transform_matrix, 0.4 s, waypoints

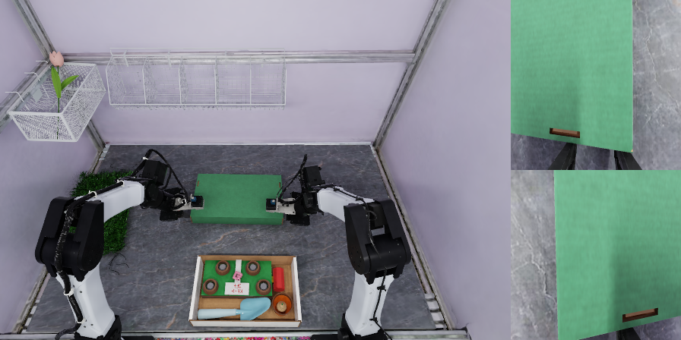R 392 -167 20, 28 41 -87, 96 -6 28, 29. L 401 164 34, 25 -46 -85, -95 4 -30, 32. Camera -128 -54 864, 65 -1 -76, -1 -100 0
right matrix: -0.067 0.958 0.280 0.392 0.910 -0.057 0.412 -0.167 0.410 0.283 -0.867 0.020; gripper: 0.029
left matrix: -0.169 -0.955 0.245 0.401 -0.887 0.038 -0.460 0.164 0.430 -0.295 -0.853 0.034; gripper: 0.032

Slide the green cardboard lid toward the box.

right matrix: -0.122 0.949 0.292 0.356 0.892 -0.024 0.451 -0.162 0.435 0.316 -0.843 0.033
left matrix: -0.176 -0.948 0.266 0.369 -0.876 0.028 -0.481 0.150 0.448 -0.318 -0.835 0.037
